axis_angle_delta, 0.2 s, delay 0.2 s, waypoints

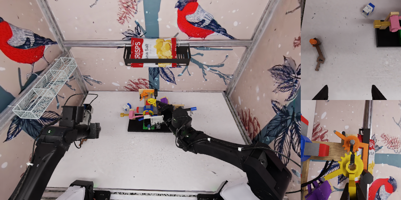R 366 -18 276, 87 49 -2, -2 7 100, 8. L 249 294 217, 61 0 -79, 0 -100 0, 60. Camera -120 -6 802, 70 4 -72, 3 -100 -2

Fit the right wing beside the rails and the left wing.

right position: 0.5 0.2 -0.1; rotation: -0.24 0.73 0.64 0.9; gripper: 0.0
left position: 0.0 0.0 0.0; rotation: 0.65 0.20 0.74 0.6; gripper: 6.0
